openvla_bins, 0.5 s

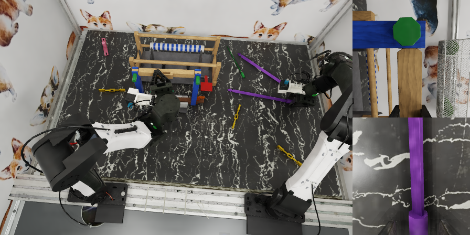R 486 -70 888, -25 33 91, 22 -90 39, 43. L -63 -143 705, -23 -88 41, 0 -42 -91, 20. Camera 801, 1 -40 -92

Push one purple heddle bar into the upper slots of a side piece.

128 128 128 128 128 127 90 128 128 128 128 128 128 0
